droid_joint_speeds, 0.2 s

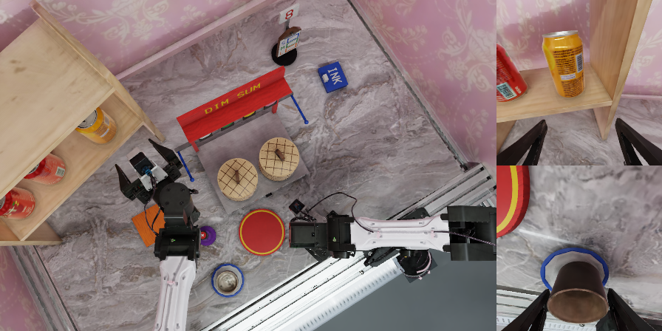R joints 60 81 40 -51 -1 44, 99 -133 36, -3 -1 -100, 25 -97 1, 71. L joints -30 97 61 21 -40 -6, 467 155 245, 97 17 -19, 16 -98 -7, 86. Camera 186 39 1144, 15 -9 -98, -51 -86 0

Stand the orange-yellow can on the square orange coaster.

[-0.04, -0.34, 0.44, -0.72, 0.05, -0.06, 0.23, 0.07, 0.10, 0.09, 0.03, 0.09, 0.03, 0.07]
